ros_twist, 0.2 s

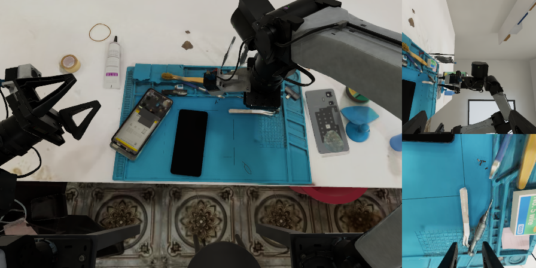R 330 -138 67, 2 1 -100, 100 -8 2, 29. L 283 187 194, 59 -81 0, 2 1 100, 94. Camera 93 -18 587, 29 0 -96, -1 -100 0

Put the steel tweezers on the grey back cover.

right_twist: {linear: {x: 0.000, y: 0.000, z: -0.003}, angular: {x: 0.00, y: 0.00, z: 0.01}}
right_gripper: {position: 0.029}
left_twist: {linear: {x: 0.000, y: 0.000, z: 0.000}, angular: {x: 0.00, y: 0.00, z: 0.00}}
left_gripper: {position: 0.094}
